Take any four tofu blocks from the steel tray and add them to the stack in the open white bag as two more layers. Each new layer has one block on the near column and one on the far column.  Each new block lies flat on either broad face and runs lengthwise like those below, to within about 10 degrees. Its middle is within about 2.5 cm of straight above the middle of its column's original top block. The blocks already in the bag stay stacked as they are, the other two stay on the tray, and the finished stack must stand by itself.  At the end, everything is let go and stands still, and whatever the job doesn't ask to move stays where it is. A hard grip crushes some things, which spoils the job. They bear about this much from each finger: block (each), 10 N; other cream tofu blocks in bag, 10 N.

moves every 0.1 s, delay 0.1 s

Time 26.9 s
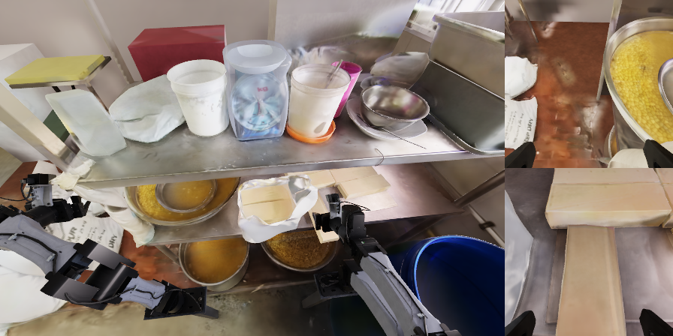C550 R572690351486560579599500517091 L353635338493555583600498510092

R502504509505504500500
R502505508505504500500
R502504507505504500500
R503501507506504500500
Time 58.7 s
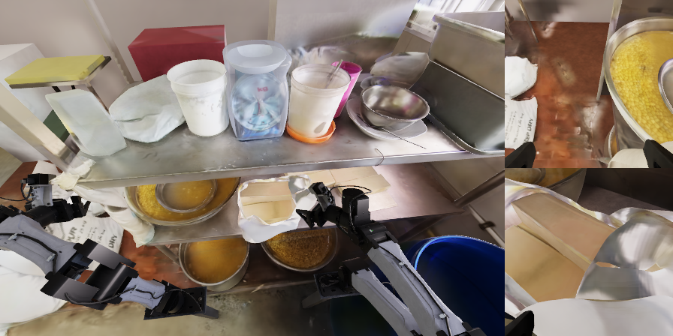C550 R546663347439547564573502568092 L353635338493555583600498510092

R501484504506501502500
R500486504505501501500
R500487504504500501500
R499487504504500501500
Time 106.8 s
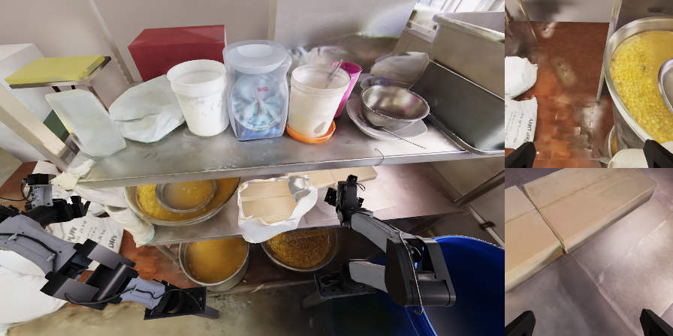C550 R600690371541560568587497450092 L353635338493555583600498510092

R510498512507512498500
R508497511506510498500
R507498510506509498500
R504497508506507498500
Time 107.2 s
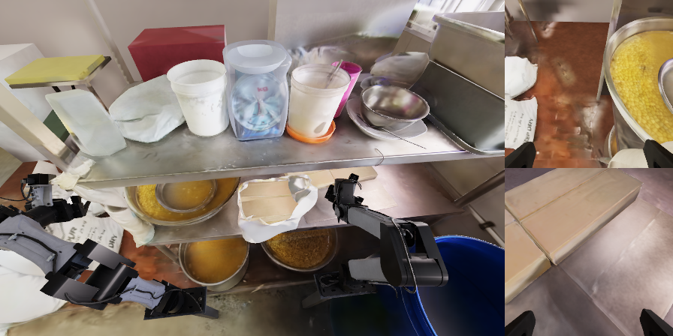C550 R602691374548559565582497443092 L353635338493555583600498510092

R504498507505506498500
R504499507505507498500
R504499507504506498500
R502499506504505499500
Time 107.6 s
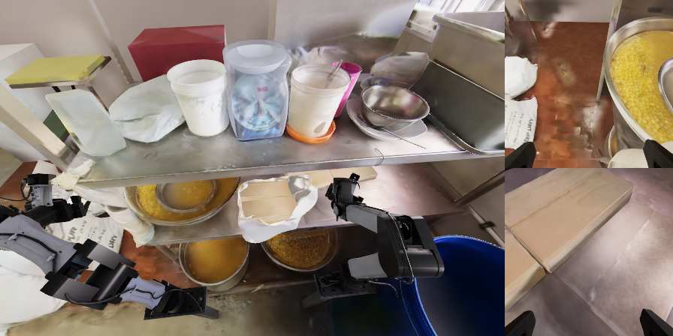C550 R604692375553558563578497437092 L353635338493555583600498510092

R500497504504503499500
R499496504504502499500
R499497503503502499500
R499497503503501498500
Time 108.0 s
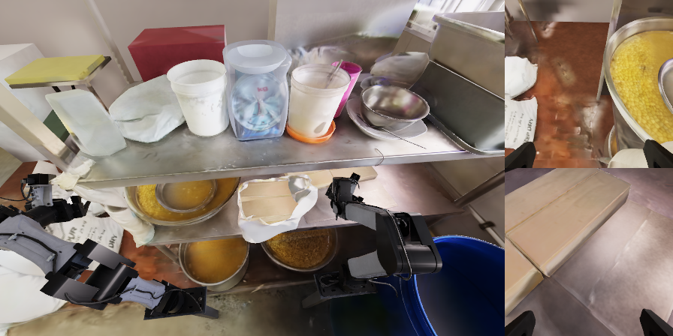C550 R605692376554557562577498436092 L353635338493555583600498510092

R499498503
R499499502
hold
R500502499
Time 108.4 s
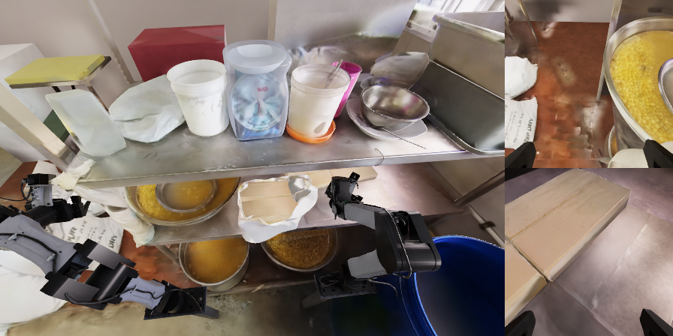C550 R604691377555554564576499435092 L353635338493555583600498510092

R500502498
R500503498
R500503498
R500503497
R501517503498500500500
R503531508498501500500
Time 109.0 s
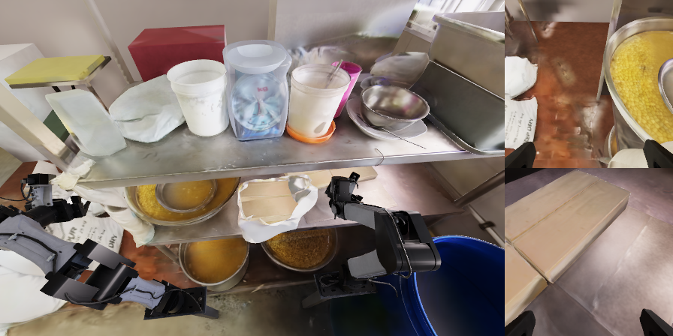C550 R604691377555554564576499435092 L353635338493555583600498510092

R503529507
R503524511
R504516518504501500500
R504512526504501500500
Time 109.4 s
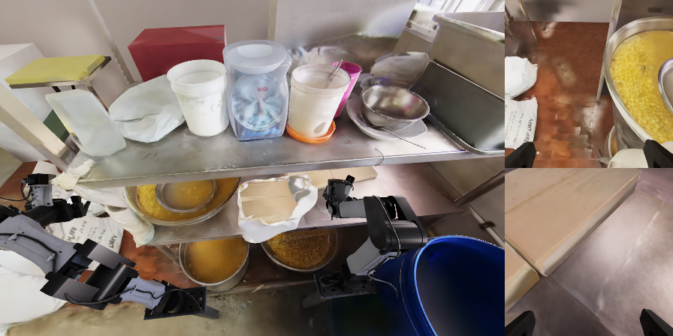C550 R604703380555557561576496435092 L353635338493555583600498510092

R503503532504501500500
R503490538506501500500
R503490537505500500500
R510495526
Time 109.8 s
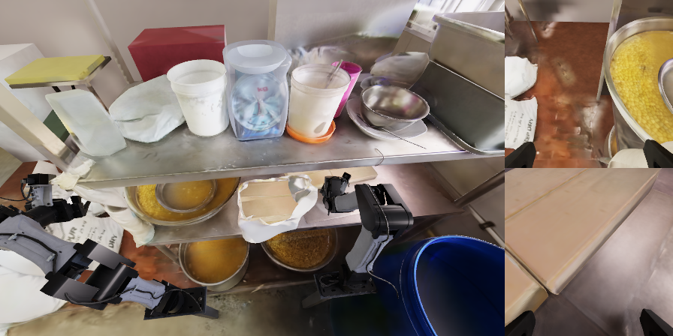C550 R605705388556556562575497434092 L353635338493555583600498510092

R517496520
R524494512
R528493506502498502500
R527494497502497501500
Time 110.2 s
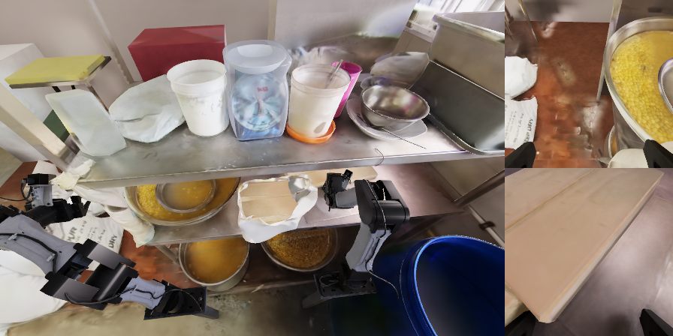C550 R609705391557555561574497433091 L353635338493555583600498510092

R526495489501497500500
R531494480
R536493473500502498500
R538491470500503497500
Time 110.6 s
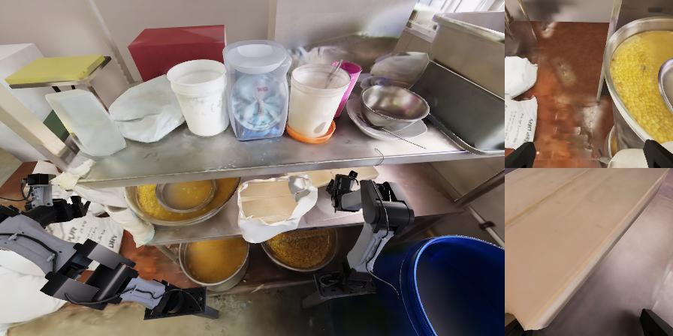C550 R614707389551557564577501437092 L353635338493555583600498510092

R537489471501503496500
R536488472501502496500
R534487474501502496500
R525487483502501497500
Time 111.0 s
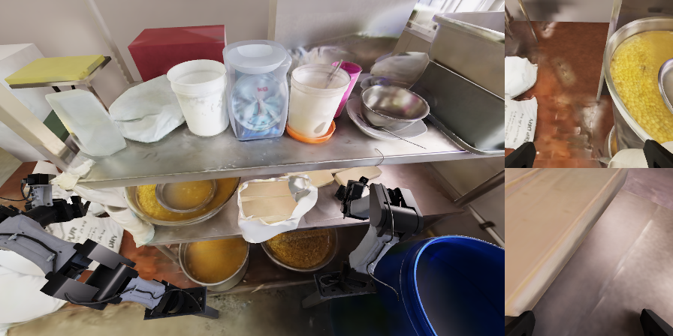C550 R624707381554558561575499434092 L353635338493555583600498510092

R509487495503497498500
R493488502503494499500
R486488502503495499500
R479486499503495499500
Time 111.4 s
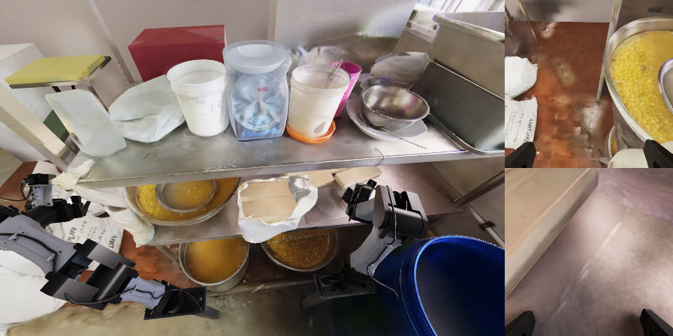C550 R628707377557557559573498431092 L353635338493555583600498510092

R475484498503496499500
R481473496503498499500
R489464494
R500464501502504499500
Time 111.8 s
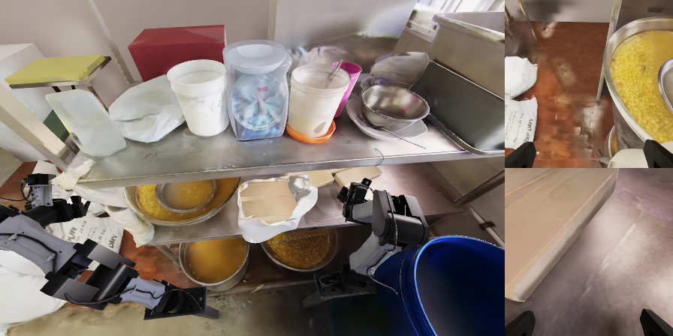C550 R621700378555554564576499435092 L353635338493555583600498510092

R508469510501506498500
R515479523502509496500
R520486529503510495500
R517497523501509496500
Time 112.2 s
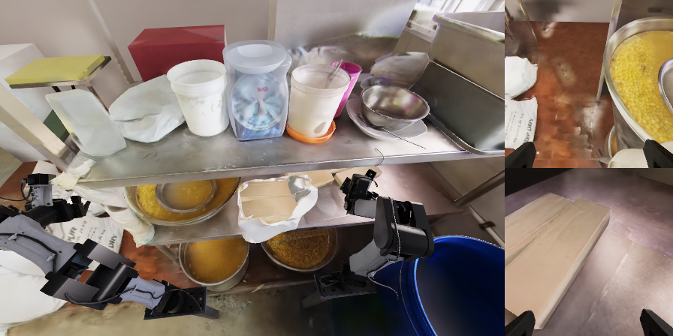C550 R624690383561548563572500431092 L353635338493555583600498510092

R520498525502510496500
R523492530506511494500
R523489533508510494500
R521492531508509494500
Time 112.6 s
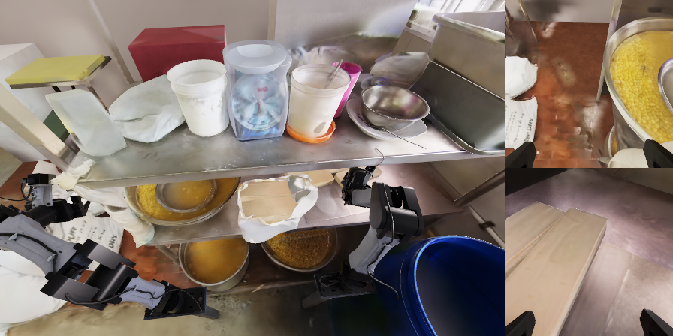C550 R630692391569546557565496424092 L353635338493555583600498510092

R519493526507509494500
R517494525506508495500
R515495521506507496500
R510494515505505497500
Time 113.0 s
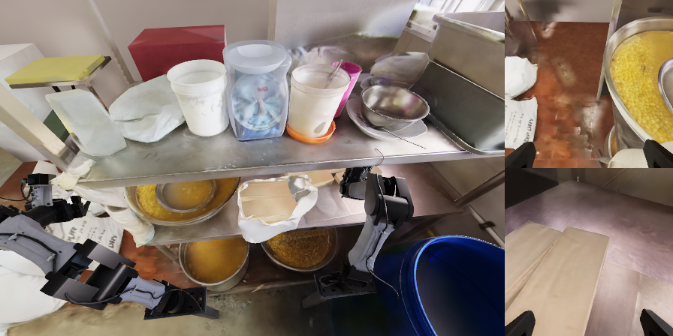C550 R636693400576539552558496419092 L353635338493555583600498510092

R508496512504504497500
R507498511504503498500
R507499511503503498500
R507500511503502498500
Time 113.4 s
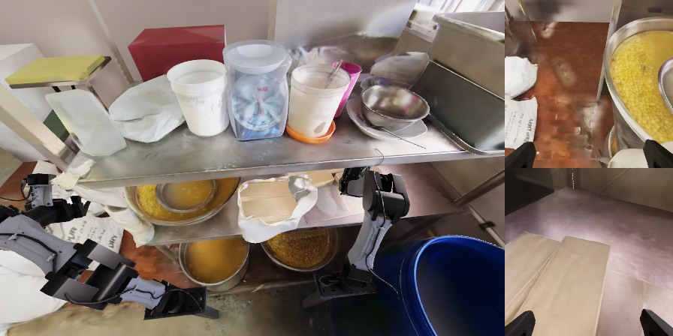C550 R638693402578536550555497417092 L353635338493555583600498510092

R507499511503502498500
R507499511503502498500
R507499510502502498500
R505498508
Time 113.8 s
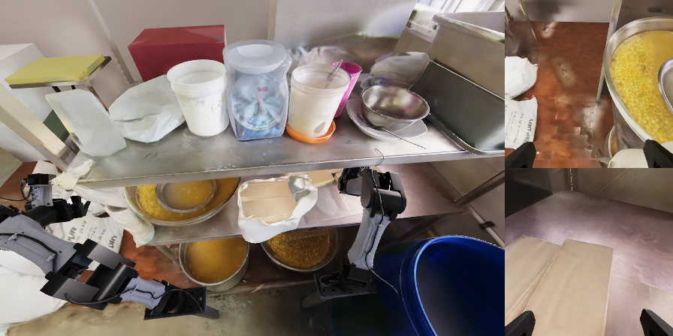C550 R639694405580535549553497416092 L353635338493555583600498510092

R504498505
R503497504
R502498504
R502498504
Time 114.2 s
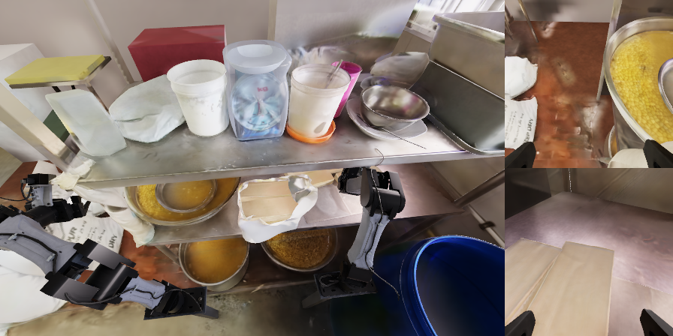C550 R640694406581534549553497415092 L353635338493555583600498510092

R502498504
R502499503
R501499502
hold
hold
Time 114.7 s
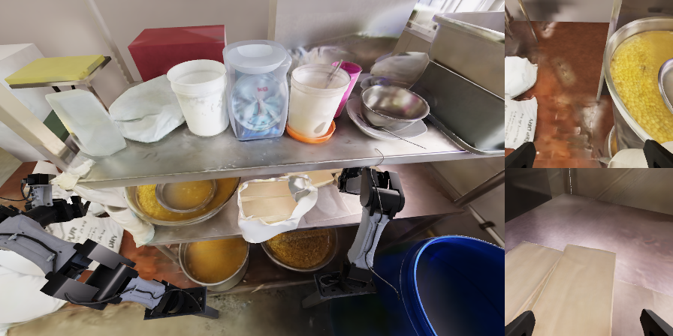C550 R640693407581533549552498415092 L353635338493555583600498510092

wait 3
R496500500500502500500
R491500500500505500500
R485501500500508501500
R479503499499509501500
R478507495498511502500
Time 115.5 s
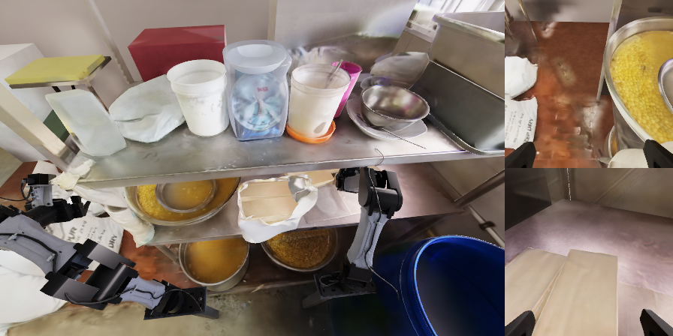C550 R638691408583530547549500413092 L353635338493555583600498510092

R480510491496512502500
R483512489495513502500
R485511488495512502500
R487511487494511502500
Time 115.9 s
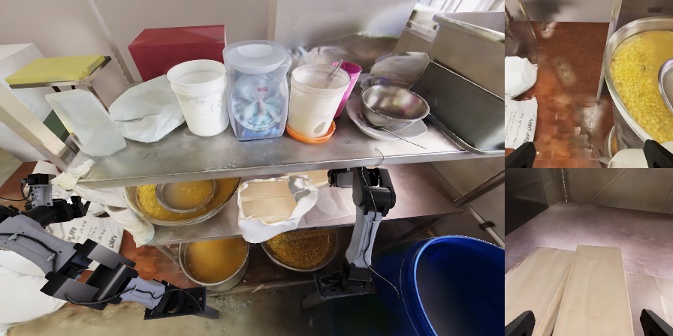C550 R631690410587530539540502409092 L353635338493555583600498510092

R489512487494509502500
R493514487493507503500
R496517487493505505500
R497519488492503507500
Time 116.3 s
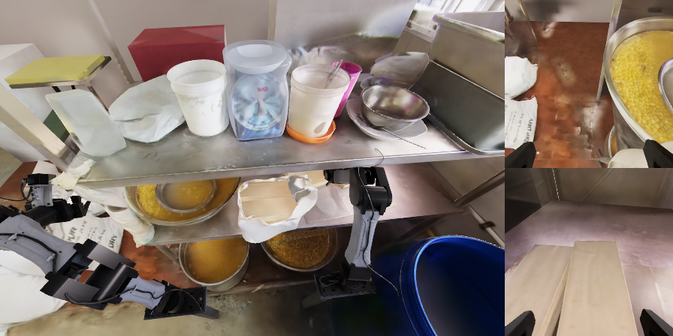C550 R629691409589532534535503406092 L353635338493555583600498510092

R497521489491502509500
R498522491491501510500
R498524491491500511500
R500525491491500511500
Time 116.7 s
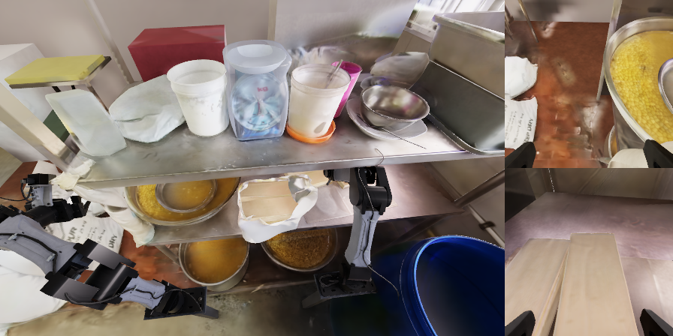C550 R628693409587537532533503406092 L353635338493555583600498510092

R502526491491500511500
R507524492491500510500
R511522491492501509500
R509518490492501507500
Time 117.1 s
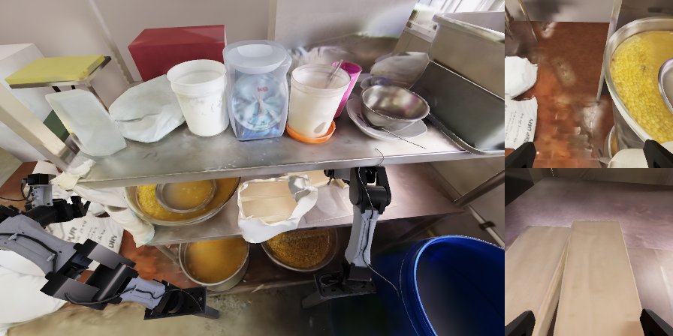C550 R629696410584544531534502406092 L353635338493555583600498510092

R508516491493500506500
R508517491493500505500
R509517491493500504500
R510517491493500504500
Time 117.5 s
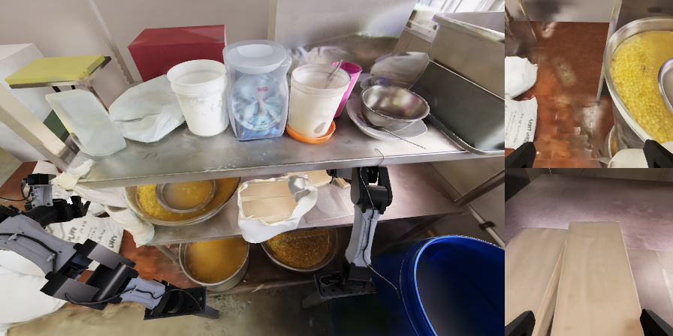C550 R631696410584545531533503406092 L353635338493555583600498510092

R510519492493500504500
R511519493493500504500
R509519492492499504500
R506519491492499503500
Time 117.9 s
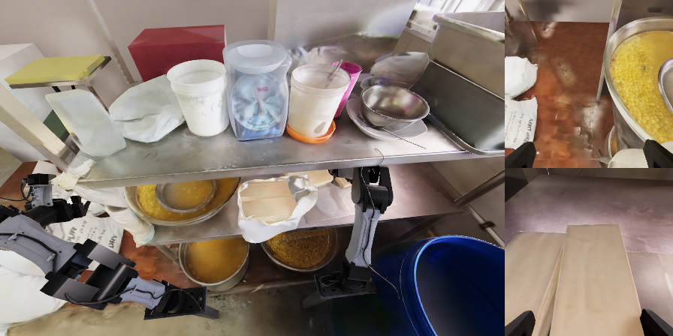C550 R633697411583546531532504405092 L353635338493555583600498510092

R503519490492499503500
R502518490491499503500
R502518490491499503500
R502518490491499503500
R502518490491499503500
R502518490492499503500
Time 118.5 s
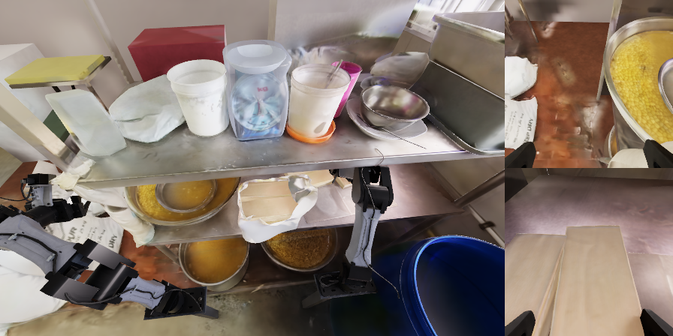C550 R634697411583546531532505406092 L353635338493555583600498510092

R501517491492499503500
R501516491492499502500
R501516491492499502500
R500516491492499502500
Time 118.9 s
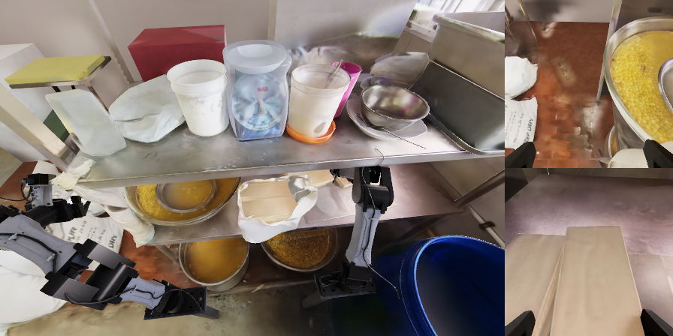C550 R634697411583546531533504406092 L353635338493555583600498510092

R500516491492499502500
R500516491493499502500
R500516491493499502500
R500516491493499502500
R500516491493499502500
R500516491493499502500
R500508490493500500500
R499501490494500498500
R493498488494500497500
R488496486495500497500
R482497484495500497500
R478497482495501497500
R480497482494501498500
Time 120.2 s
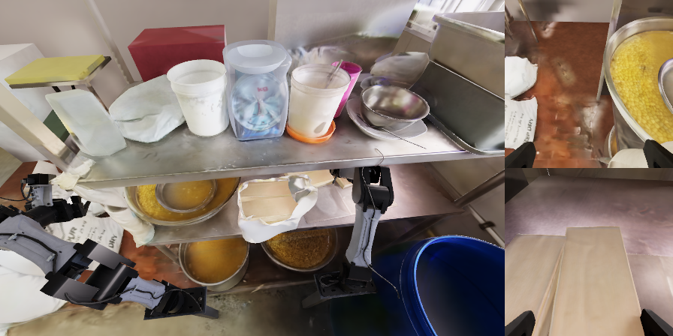C550 R634697410584545531533504406092 L353635338493555583600498510092

R481498485494500499500
R484498488495500500500
R484498491496499501500
R485500491496498501500
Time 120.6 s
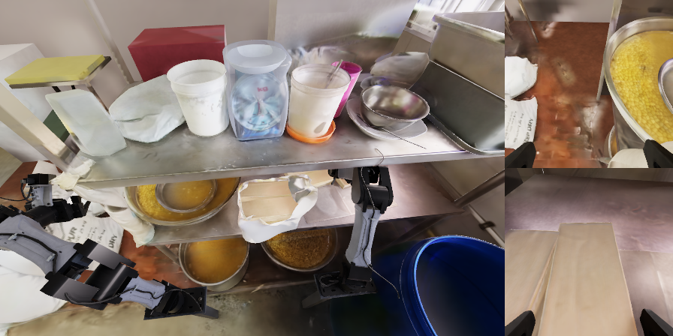C550 R633697408585545528531502405092 L353635338493555583600498510092

R485502492495498501500
R485503492495498502500
R486505492495498502500
R488507493495498503500
R490508494495497503500
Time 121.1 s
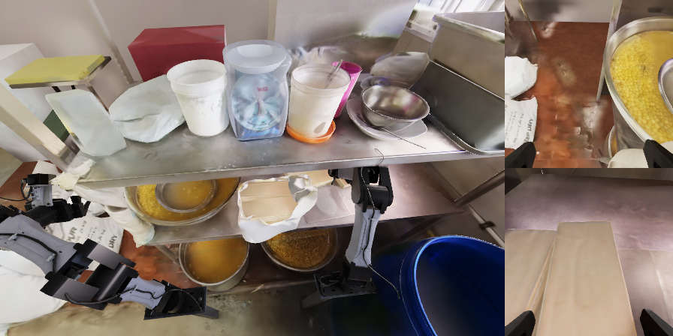C550 R633698408585545528530503405092 L353635338493555583600498510092

R494509496495497503500
R497510496495497504500
R498510498494497504500
R498510498494497503500
R501510498494497503500
R504511499495498503500
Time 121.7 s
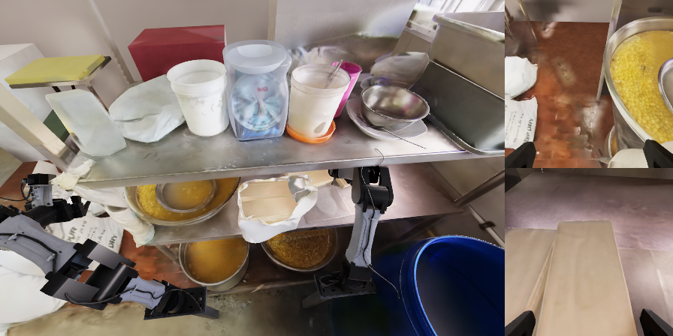C550 R633698408584546528531502405092 L353635338493555583600498510092

R506511499495498503500
R505511499496498503500
R502510499496498502500
R498507500497499501500
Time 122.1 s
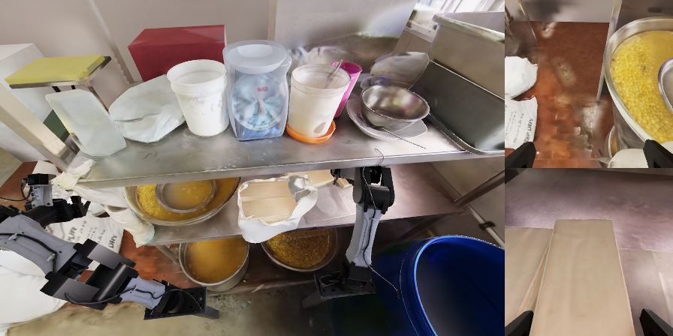C550 R635700408582549528533500405091 L353635338493555583600498510092

R497504500
R497504500
R497503500
R497503500
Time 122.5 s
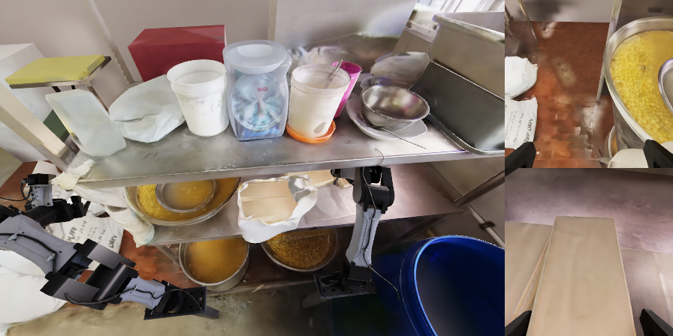C550 R635700408582550528533498406091 L353635338493555583600498510092

R497503500
R497503500
R498503500
R498503500
R497503500
R498503500
R497503500
R496504500
R495506501501501502500
R495506501501501502495
R495506501501501501495
R495505501502501501495
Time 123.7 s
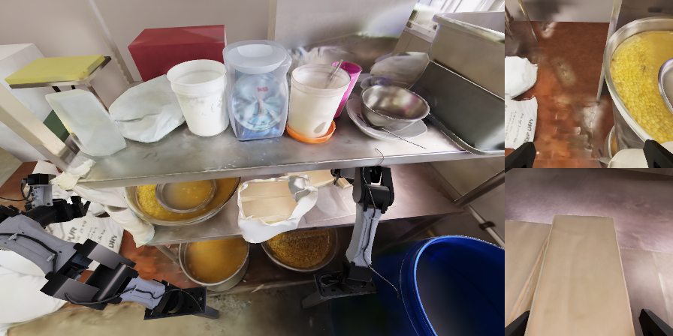C550 R635700408582550527533496406089 L353635338493555583600498510092

R495506501502501501495
R495506501502501501495
R496506500502501501495
R496505500502502501495
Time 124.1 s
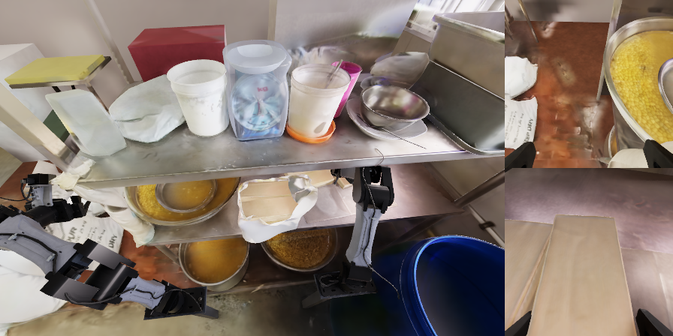C550 R635700408582550527533496406084 L353635338493555583600498510092

R496505499502502501495
R495505499502502501495
R497505498503502501495
R497505498503502501495
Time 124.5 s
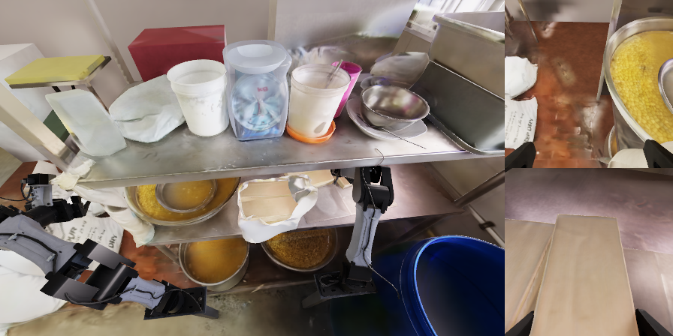C550 R635700409582551527534496406080 L353635338493555583600498510092

R497506497503502501508
R497506497502502501500
R497506496502502501500
R497506496502502501500
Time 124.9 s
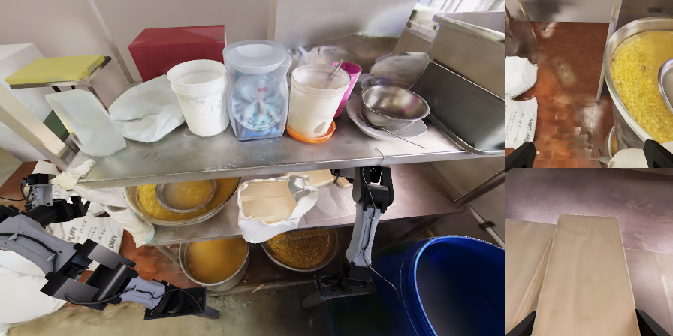C550 R635700409582550527534496406079 L353635338493555583600498510092

R497501496503502499500
R497495496503502496500
R497484496505502492500
R498473496506502487500
R498462496507502483500
R498452496509503481500
R498455496508503484500
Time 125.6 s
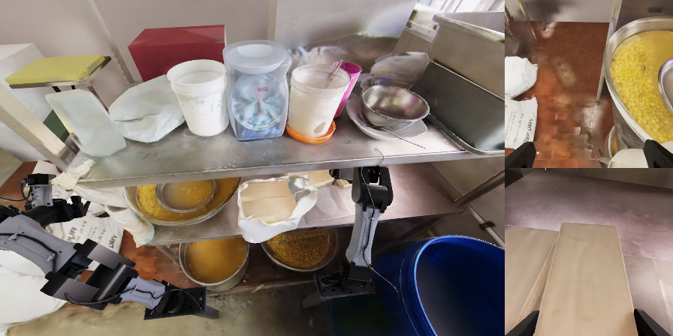C550 R635698409586541529534495406078 L353635338493555583600498510092

R498458496507503488500
R499460496506503491500
R499461496506503492500
R499461496506504493500
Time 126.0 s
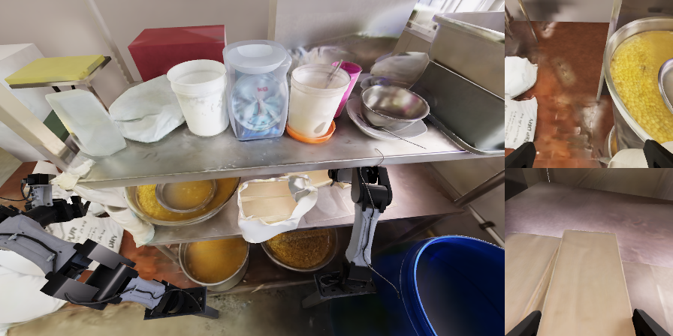C550 R635697409588538530535495406078 L353635338493555583600498510092

R499461496506504493500
R499462496506504493500
R501464498506503494500
R503468500507503496500
